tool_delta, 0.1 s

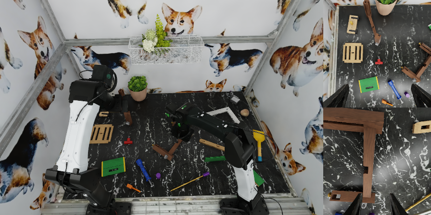R 95 792 446, 3 100 5, 85 0 -53, 42. L -211 540 459, -2 87 49, 100 1 3, 94. Camera 891, -1 76 64, 100 1 0

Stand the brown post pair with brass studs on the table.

R490487513500496505499 L500500500500500500500
